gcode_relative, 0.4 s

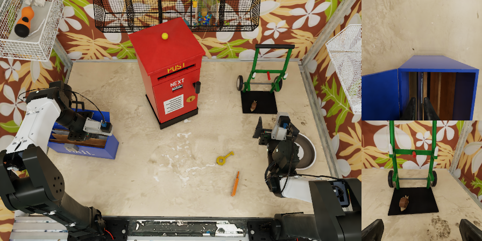R 361 -315 122, 97 -16 -16, -15 -99 8, 92. L 312 332 111, 0 -29 -96, -99 13 -4, 12. Camera -5 10 855, 45 2 -89, 1 -100 -2

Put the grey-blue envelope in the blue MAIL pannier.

T1 G91 G1 X44.5 Y31.9 Z-37.9 A5.4 B13.6 C-8.8 S92.4
T2 G91 G1 X-0.3 Y-0.7 Z37.1 A0.0 B0.0 C0.0 S10.8
